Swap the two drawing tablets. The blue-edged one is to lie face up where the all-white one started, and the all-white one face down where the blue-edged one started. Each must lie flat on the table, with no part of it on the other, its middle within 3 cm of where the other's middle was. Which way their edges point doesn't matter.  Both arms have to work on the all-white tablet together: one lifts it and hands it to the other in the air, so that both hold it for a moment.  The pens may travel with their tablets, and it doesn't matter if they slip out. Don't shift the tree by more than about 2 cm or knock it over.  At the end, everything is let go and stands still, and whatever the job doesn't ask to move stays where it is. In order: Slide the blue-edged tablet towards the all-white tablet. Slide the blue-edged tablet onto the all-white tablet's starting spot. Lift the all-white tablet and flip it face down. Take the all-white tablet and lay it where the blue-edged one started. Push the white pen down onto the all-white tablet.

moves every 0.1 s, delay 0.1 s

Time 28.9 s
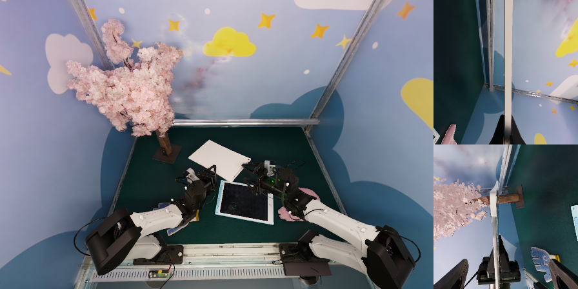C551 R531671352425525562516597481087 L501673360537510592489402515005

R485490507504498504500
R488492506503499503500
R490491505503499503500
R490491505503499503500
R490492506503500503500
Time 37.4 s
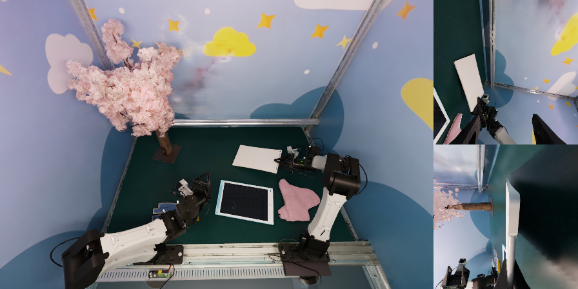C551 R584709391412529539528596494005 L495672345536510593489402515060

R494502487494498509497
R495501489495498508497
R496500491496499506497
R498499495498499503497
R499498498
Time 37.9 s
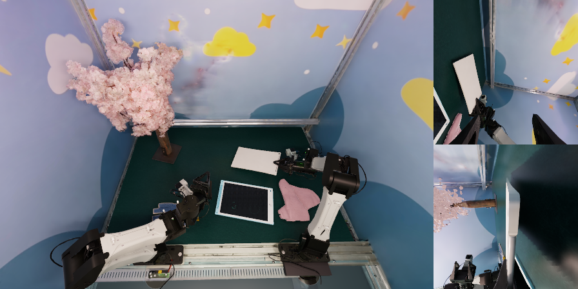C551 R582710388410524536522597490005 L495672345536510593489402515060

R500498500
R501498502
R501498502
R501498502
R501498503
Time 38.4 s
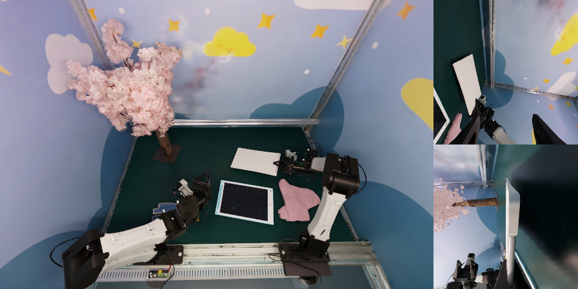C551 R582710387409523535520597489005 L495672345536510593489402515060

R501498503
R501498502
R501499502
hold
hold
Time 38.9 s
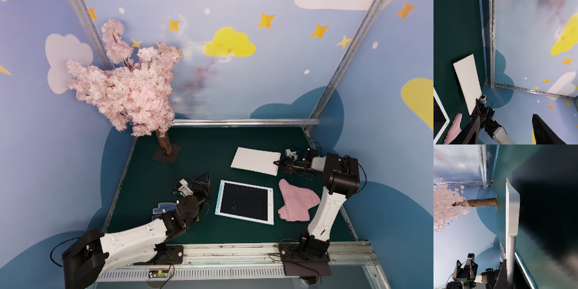C551 R582709387409523535521597490005 L495672345536510593489402515060

R502505500499500498497
R503510499498500496497
R502509499497501494514
R501508499496501493513
R500512498493501488526
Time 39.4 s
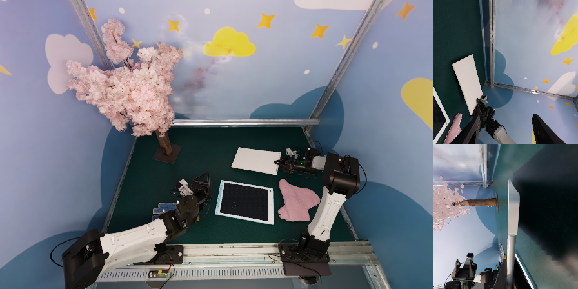C551 R583709388409524535522597491011 L495672345536510593489402515060

R500514499492501483516
R501517499491501478521
R500519498490500474512
R499520498490500473513
R500521498490500473507
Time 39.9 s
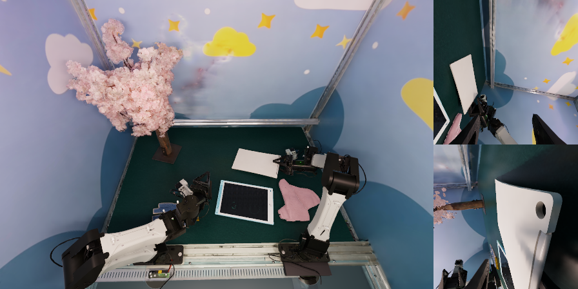C551 R583714388416543533539590482046 L495672345536510593489402515060

R501521497491500476500
R503520497492501478500
R510515495494501483500
R515510493496502487500
R521505492497501490500
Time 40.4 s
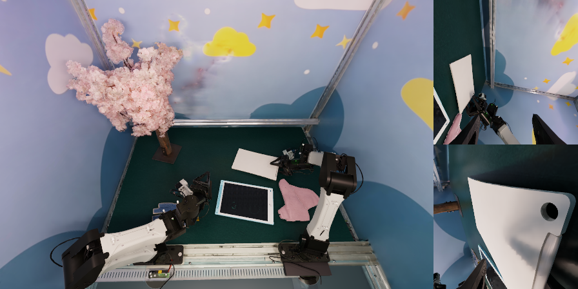C551 R583719387424559528555581477050 L495672345536510593489402515060

R524503490498501492500
R528497489499501493500
R528493488499500493500
R520493490499499494500
R519479489498499494500
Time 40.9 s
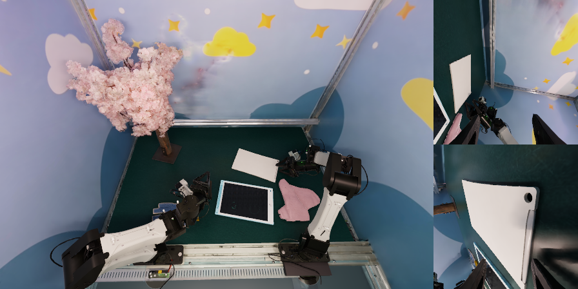C551 R591719385426561529556579476050 L495672345536510593489402515060

R519467486498499495500
R515472487497499495500
R510483488497499495500
R502498488495498496500
R499506488494499496500
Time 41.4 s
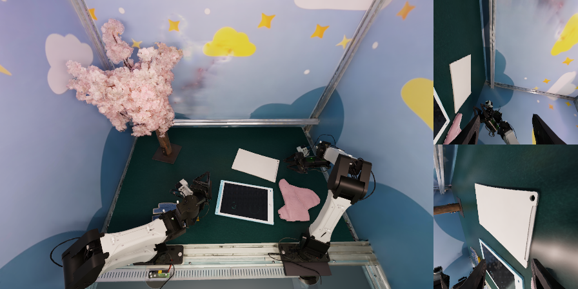C551 R597708385427561532557579478050 L495672345536510593489402515060

R500506491495499496500
R500506493496499496500
R500505493496499496500
R500504495497500496500
R500502497498500497500
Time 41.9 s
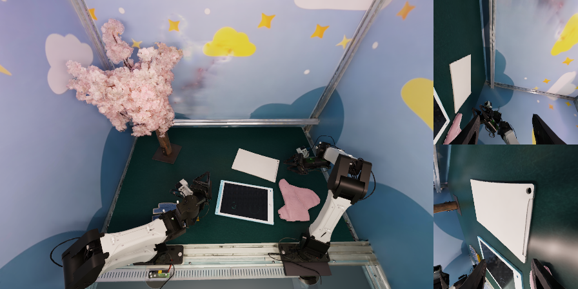C551 R598709382428564528559577475050 L495672345536510593489402515060

R499501498
R498500498
R499501499
R499500500
hold
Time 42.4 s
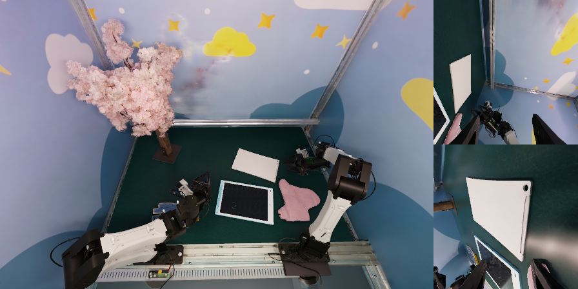C551 R597710382429565528560576475050 L495672345536510593489402515060

hold
hold
hold
hold
hold
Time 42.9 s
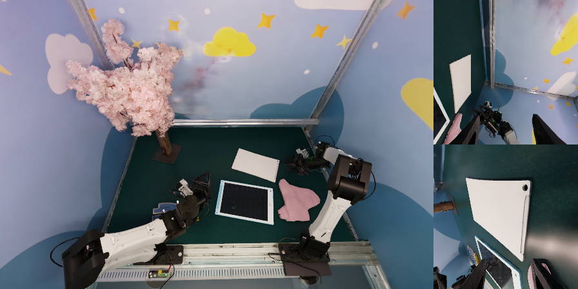C551 R597710382429565527560576474050 L495672345536510593489402515060

hold
hold
hold
hold
hold
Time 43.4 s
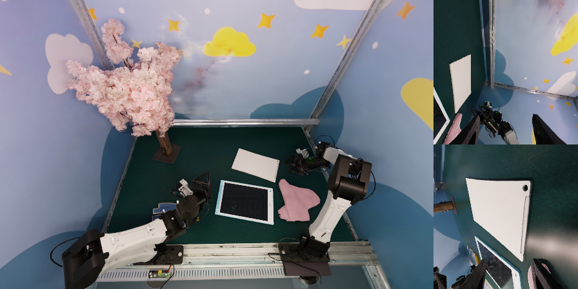C551 R597710382430565528560576474050 L495672345536510593489402515060

hold
hold
hold
hold
hold
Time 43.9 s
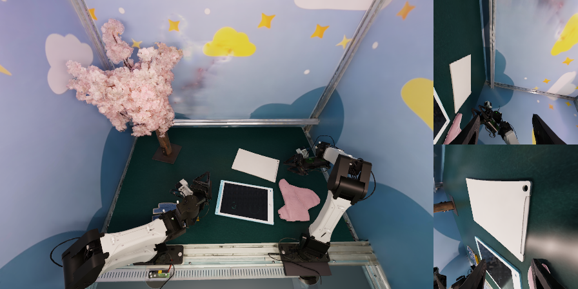C551 R597710382430565528560576474050 L495672345536510593489402515060

done
